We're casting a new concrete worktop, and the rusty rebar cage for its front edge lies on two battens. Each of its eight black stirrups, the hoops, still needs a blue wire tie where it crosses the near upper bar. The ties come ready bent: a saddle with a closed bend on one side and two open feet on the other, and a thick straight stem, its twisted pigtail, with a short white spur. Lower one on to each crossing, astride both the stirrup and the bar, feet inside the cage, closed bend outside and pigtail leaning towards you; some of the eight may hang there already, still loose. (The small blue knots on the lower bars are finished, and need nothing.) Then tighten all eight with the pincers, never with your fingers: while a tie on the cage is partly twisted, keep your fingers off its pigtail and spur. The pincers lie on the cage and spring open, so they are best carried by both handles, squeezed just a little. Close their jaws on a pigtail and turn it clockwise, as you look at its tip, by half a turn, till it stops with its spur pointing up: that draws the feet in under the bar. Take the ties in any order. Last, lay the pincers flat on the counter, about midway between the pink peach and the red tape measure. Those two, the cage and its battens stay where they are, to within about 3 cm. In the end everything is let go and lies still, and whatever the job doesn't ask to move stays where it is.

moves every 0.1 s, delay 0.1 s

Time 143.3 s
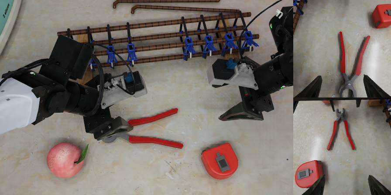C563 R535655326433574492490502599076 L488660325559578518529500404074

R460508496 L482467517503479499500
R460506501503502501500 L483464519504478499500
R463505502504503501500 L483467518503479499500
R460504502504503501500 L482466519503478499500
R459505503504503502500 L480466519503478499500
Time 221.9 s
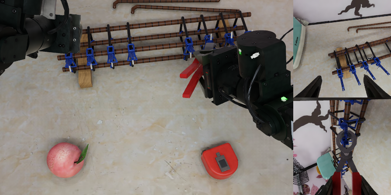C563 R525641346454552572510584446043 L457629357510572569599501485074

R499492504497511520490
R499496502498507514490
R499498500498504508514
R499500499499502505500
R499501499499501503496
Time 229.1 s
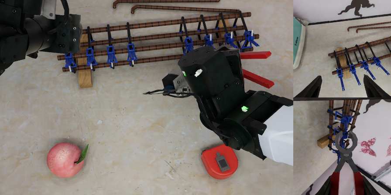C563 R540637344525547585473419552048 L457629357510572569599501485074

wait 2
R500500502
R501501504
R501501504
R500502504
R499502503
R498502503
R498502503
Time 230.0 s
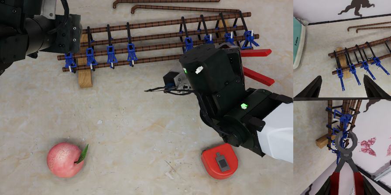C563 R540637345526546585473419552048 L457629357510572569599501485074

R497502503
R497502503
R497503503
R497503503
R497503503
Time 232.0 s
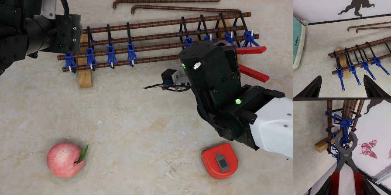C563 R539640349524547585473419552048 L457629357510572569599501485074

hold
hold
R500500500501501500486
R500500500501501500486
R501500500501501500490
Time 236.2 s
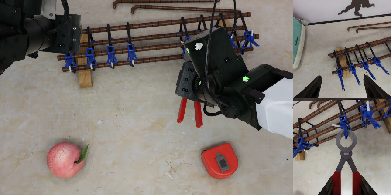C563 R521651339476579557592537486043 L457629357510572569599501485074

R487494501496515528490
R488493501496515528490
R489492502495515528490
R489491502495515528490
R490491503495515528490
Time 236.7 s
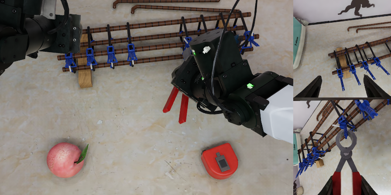C563 R517648341466572560572561467043 L457629357510572569599501485074

R491491503496515528490
R492490503496514528490
R493490504496514528490
R494489504496514528490
R495489504496514528490
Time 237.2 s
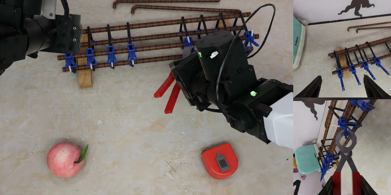C563 R514645343458563566542578453043 L457629357510572569599501485074

R496489504496514527490
R497489505496515527490
R498489505496515527490
R499489505496515527490
R500492503497510520490
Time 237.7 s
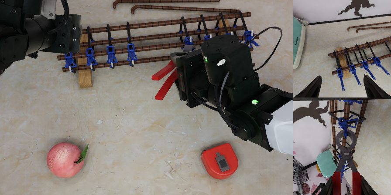C563 R513641345454552572508583445043 L457629357510572569599501485074

R500495502498506513490
R500498500499502508514
R500499499500501505500
R500500498500500503496
R500501497500499502489
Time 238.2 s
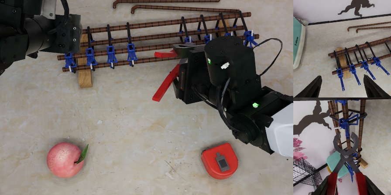C563 R513639346454548575495583444053 L457629357510572569599501485074

R500501497500499501493
R500500498
R499497499
R499497499
R500493493
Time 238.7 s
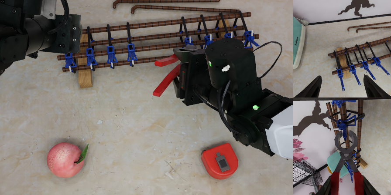C563 R514640346454548574495583444048 L457629357510572569599501485074

R501489486
R503483477
R504480471
R501489476
R501500485497500497500
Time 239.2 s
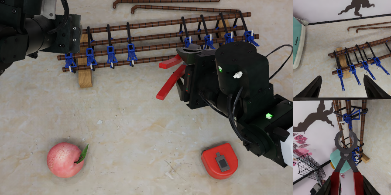C563 R514631339450543576493585447048 L457629357510572569599501485074

R503511493496501496500
R503514495495501496500
R502511496496501496500
R501509497497501497500
R501507498498501497500
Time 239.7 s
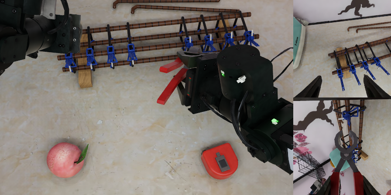C563 R515633338452546575494583445048 L457629357510572569599501485074

R500504498
R499502499
hold
hold
hold
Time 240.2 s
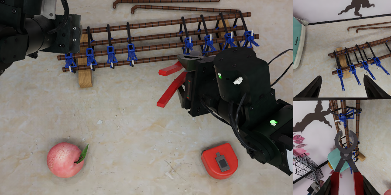C563 R515634337453548574495583444048 L457629357510572569599501485074

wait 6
R500498501
R500498501
R500498501
R500498501
R499498501
R499498501
R500498501
R500498501512489483500
R500498501523478466500
R500498501532469452500
R499498501537465444500
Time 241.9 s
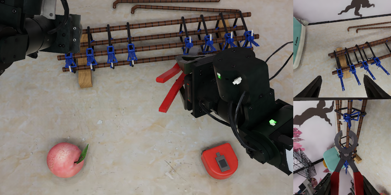C563 R515635337453548574522588457048 L457629357510572569599501485074

R499498501540462440500
R499498501541461438500
R499498500542460437500
R499498500542460436500
R496498515527472450500
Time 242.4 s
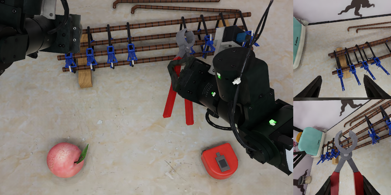C563 R515635337452548574583553519048 L457629357510572569599501485074

R492497529512485464500
R490497537502496476500
R494504538495502481500
R498514535490505482500
R501519531488507484500
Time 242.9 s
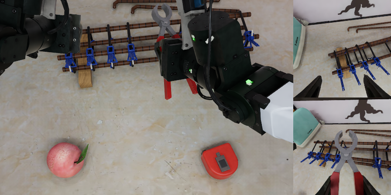C563 R507631352460555573591523533048 L457629357510572569599501485074

R503526530487508484500
R506530527486509484500
R507531527487509485500
R510526516489507488500
R513524511490507490500
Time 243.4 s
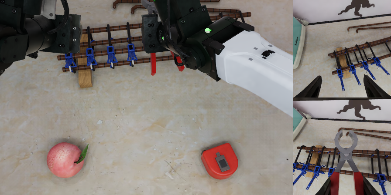C563 R503638365473568569596512525048 L457629357510572569599501485074

R512520509491507491500
R509517512492507492500
R510518511493506492500
R511519507493506493500
R512518505493505493500
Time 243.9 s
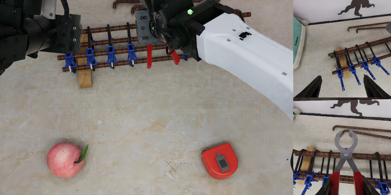C563 R502641370481573566598507521048 L457629357510572569599501485074

R512516505494505494500
R511514505494505495500
R511514505494506495500
R511513504494505495500
R512513501495505495500
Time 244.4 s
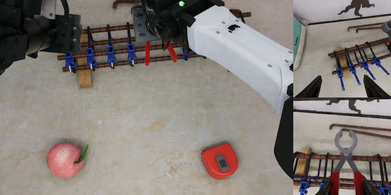C563 R501643373485576564598504519048 L457629357510572569599501485074

R513512498495504496500
R513511498496504496500
R512510498497504497500
R512509499497504497500
R510508499497503498500
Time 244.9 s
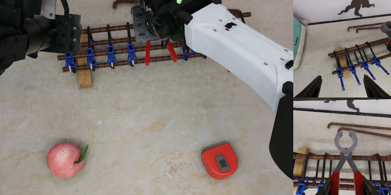C563 R503644373487577563599503517048 L457629357510572569599501485074

R508507499497502498500
R504505499
R500502499
R498499499
R498497500
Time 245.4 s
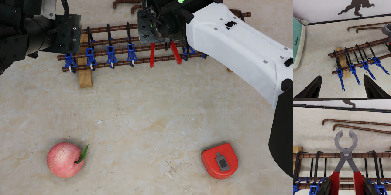C563 R505647373491579560599501514048 L457629357510572569599501485074

R498497500
R498497500
R498497500
R498497500
R498497501
R499497501
R499498501
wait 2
R499506505
R498513509
R497519513
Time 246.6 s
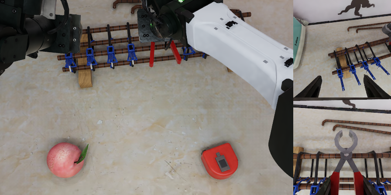C563 R505647373490579561599501514048 L457629357510572569599501485074

R497525515
R499522512
R501516509
R500509506
R499508504
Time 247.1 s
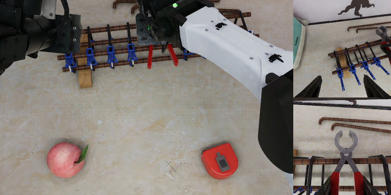C563 R504653376491579561599501513048 L457629357510572569599501485074

R500510502
R501511500
R502513499499499499526
R503513498499499499526
R503513498498499499514
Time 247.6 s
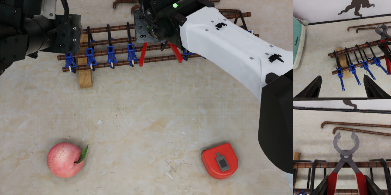C563 R503652378489577563599503514073 L457629357510572569599501485074

R504513497497499498500
R504511496497499498500
R503510497498499498500
R502509497
R501504498
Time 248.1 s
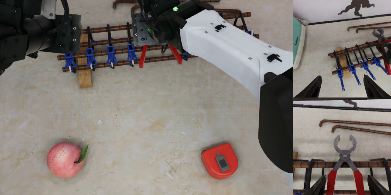C563 R504655377490578562599501514073 L457629357510572569599501485074

R503487494
R506473489
R509460484
R516448480502500501500
R521441479503500502500
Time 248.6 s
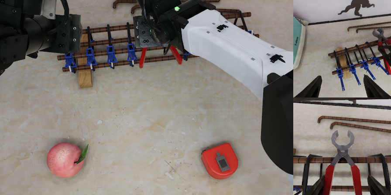C563 R506651374491579561599500515073 L457629357510572569599501485074

R525443478503501501500
R519460484
R521468482501500500500 L513504504500498500500
R524472478500500499500 L526507508500496500500
R530468474501500499500 L537510512500493500500
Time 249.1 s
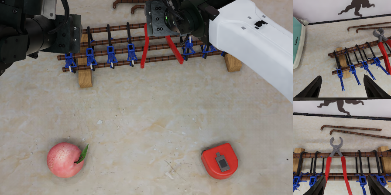C563 R514637369491577563599501514073 L460630358509572569599501486074

R522467481 L528507511500494500500
R524468479504500501500 L524505512501491500500
R527475476503499501500 L524504513501490500500
R534481472 L531506516501489500500
R524480481503500502500 L525508509500492500500
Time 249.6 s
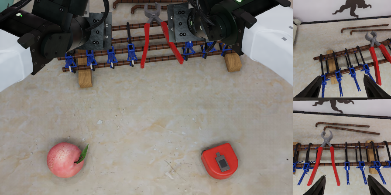C563 R525631360492577564599499513073 L474632363507572570600500491074

R523481482505500502500 L523511507499491501500
R524488479505499502500 L522510508498490501500
R531493473504499502500 L530509513499489501500
R523488483505499502500 L523510508499491502500
R521484485506499503500 L522514505498491502500
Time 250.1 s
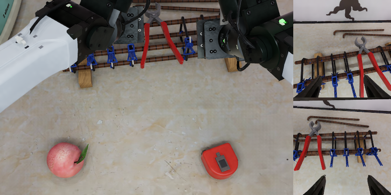C563 R538631351494576564599499511073 L488635367504572570600498497074

R522487484507498503500 L521514506498490503500
R528493478505499502500 L526512510499490502500
R523491482505499502500 L521513505498492503500
R516487487506498502500 L516514502497492503500
R512490489505497502500 L510512502497492504500
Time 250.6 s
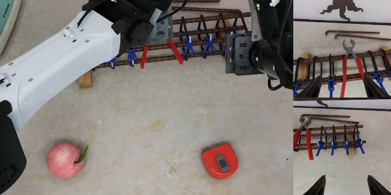C563 R548630345494574567599499510073 L499638370500573569600497503074

R513492488504498502500 L510511504498492504500
R511492490504498502500 L508513501498493504500
R508491492504498502500 L506514498498495505500
R505491493504498502500 L504513498498495505500
R504491494504499501500 L503511499498495504500
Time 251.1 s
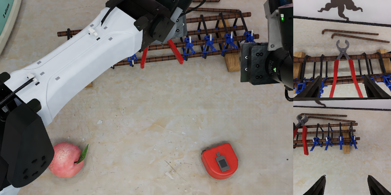C563 R554631341493573568599499511073 L505639372496573568600497509075

R504491494504499501500 L503510501498496504500
R505491494504499501500 L502511500498496504500
R506492494504499502500 L502512499498496505500
R503492496503499502500 L500512497498497505500
R500491498503499502500 L499511497498497505500
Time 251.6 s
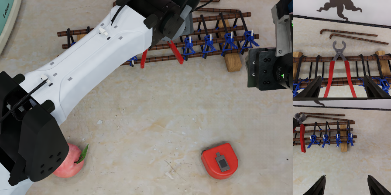C563 R557631339494572569599499510073 L508640373495573568599496511075

R498491499503498502500 L496510496499497505500
R498491499503499502500 L496509498499497504500
R498491499503499502500 L496510498499498504500
R498491499503499502500 L496510498499498504500
R498492499503499501500 L497510498499498504500
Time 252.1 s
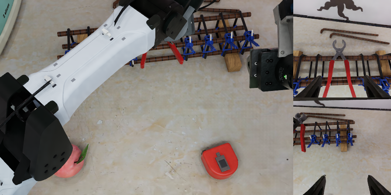C563 R557630339492572569599500511073 L507640373494573568599497512075

R498495500 L498509498499499503500
R499498500 L499507499
L499503500
hold
hold
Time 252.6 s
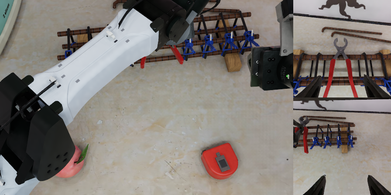C563 R557629339492570571599500512073 L507642372491574567599500513075

hold
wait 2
L500498501
L500498501
L498508508
L497516514500500500500
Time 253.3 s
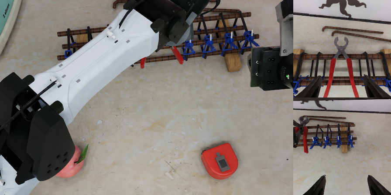C563 R557629339492570571599500512073 L507643372491574567599501513075

L497521517499501500500
L496522519
L497515515
L500509512
L504505509501502497500
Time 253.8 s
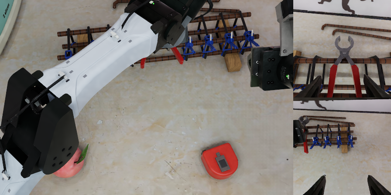C563 R557629339492570571599500512073 L504651376488575566599503514075

L505507508501502497500
L503512507
L501515506
L500515506
L500512506
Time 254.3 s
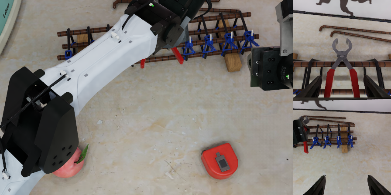C563 R557629339492570571599500512073 L505653378490574567599501514075

L501510505
L501510504
L501509503
L501508502
L501505502
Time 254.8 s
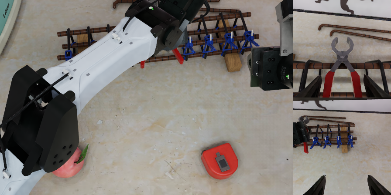C563 R557629339492570571599500512073 L505655379490574567599501514075

L501504502
L500504502
L500503502
L500503501
hold
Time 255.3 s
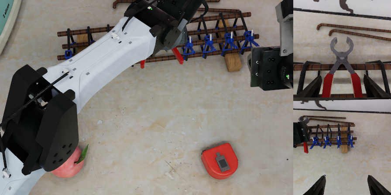C563 R557629339492570571599500512073 L505657379491574566599501512075

L501498500
L501496500
L501496500
L501496500
L501496500
L501496500
L501496500
L501496500
L501497500
L501497500
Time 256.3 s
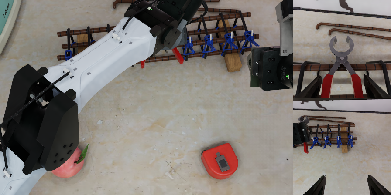C563 R557629339492570571599500512073 L505657379492574566599500512075

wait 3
L498502499
L499501499
hold
hold
L498502499
L497502499
L498502499500500501488
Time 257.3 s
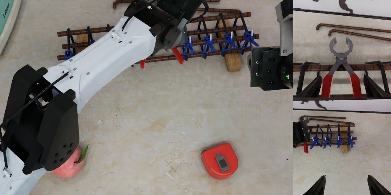C563 R557629339492570571599500512073 L505657379491575566599501512075

L499499500500500500488
L500496501501500499493
L500496501
L500496501
L500496501
L500496500501500499482
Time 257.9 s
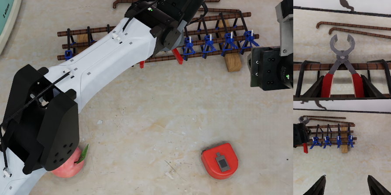C563 R557629339492570571599500512073 L505658379491575566599501512063

L500496500501500499482
L500497500500500500489
L500498499
L500497499
L500497499
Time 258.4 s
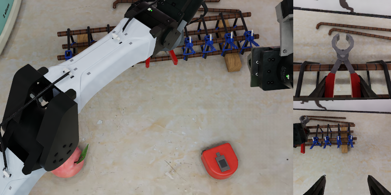C563 R557629339492570571599500512073 L505657379491574566599501512050

L500497499500500500506
L500498500
L501491499
L502485497
L503471490
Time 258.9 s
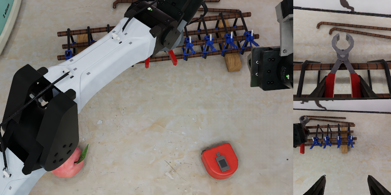C563 R557629339492570571599500512073 L504657378490576565599502512050

L505457485
L502444483503496492500
L502432482504492485500
L499424485506488478500
L496424487506486474500
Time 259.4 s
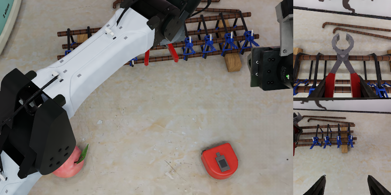C563 R557629339492570571599500512073 L504642373492576564598495517050

L491436484505485473500
L489447480504485473500
L483461475503484473500
L480470474503483472500
L479479474504484472500
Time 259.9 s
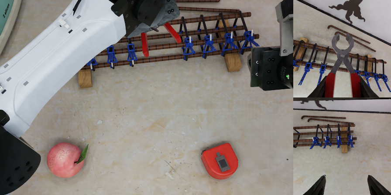C563 R557629339492570571599500512073 L498624362501576565589469534050

L481483475506484471500
L487485483507488475500
L489485484508488476500
L488486483508488475500
L488490484507489478500
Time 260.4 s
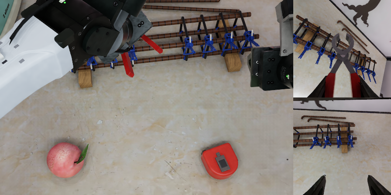C563 R557629339492570571599500512073 L488622349508574566573450547050

L485488481507488477500
L485486481508488476500
L486490482506489478500
L485493481506488477500
L485497481506487475500
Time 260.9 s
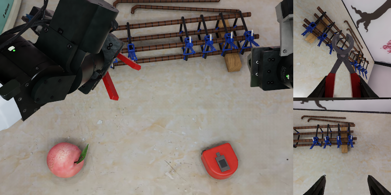C563 R557629339492570571599500512073 L479621338514570570553435554050

L489500486505490479500
L491508489505489478500
L495514494507488476500
L497515496506490480500
L500514499506490481500
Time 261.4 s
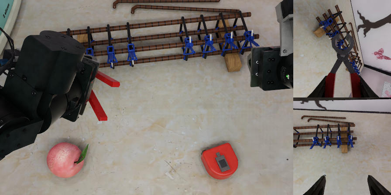C563 R557629339492570571599500512073 L471630328517567572531427560050

L505507505507491480500
L504509505507492481500
L503509504507493484500
L505504505507494485500
L505499509507496488500
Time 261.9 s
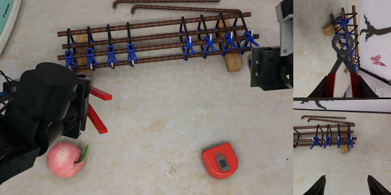C563 R557629339492570571599500512073 L469637327519563575515422561050

L505495512507497490500
L505495513506498492500
L504499513505499493500
L503503513504499495500
L503506512503500496500
